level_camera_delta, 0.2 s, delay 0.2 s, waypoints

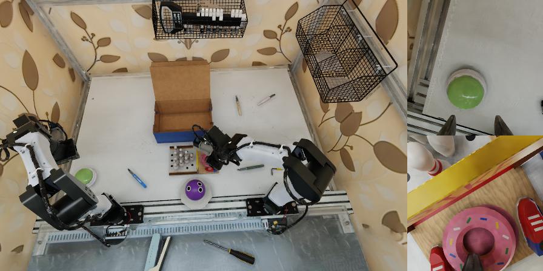R 23 854 342, -33 93 15, 48 3 88, 0. L -507 744 310, -7 99 16, 92 0 39, 38. Camera 889, -1 88 48, 100 1 0

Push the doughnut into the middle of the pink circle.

R500502500501500501500 L500500500499500499501
